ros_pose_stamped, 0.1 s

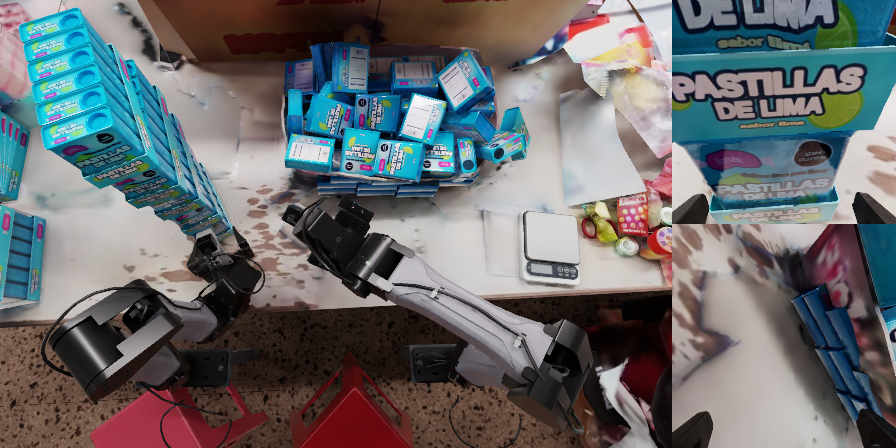R 274 -40 177, 58 14 -81, 74 -50 44, 92. L 289 246 52, 89 39 -24, 40 -92 -2, 91. Camera 61 -43 844, 31 0 -95, -2 -100 -1
right_pose: {position: {x: 0.2735, y: -0.0404, z: 0.1767}, orientation: {x: 0.814, y: 0.489, z: 0.298, w: 0.092}}
right_gripper: {position: 0.0920}
left_pose: {position: {x: 0.2894, y: 0.2458, z: 0.0518}, orientation: {x: -0.773, y: -0.153, z: -0.601, w: 0.133}}
left_gripper: {position: 0.0911}

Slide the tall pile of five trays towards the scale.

right_pose: {position: {x: 0.2737, y: -0.0405, z: 0.1770}, orientation: {x: 0.815, y: 0.489, z: 0.297, w: 0.092}}
left_pose: {position: {x: 0.2670, y: 0.2392, z: 0.0597}, orientation: {x: -0.780, y: -0.113, z: -0.605, w: 0.113}}
left_gripper: {position: 0.0920}
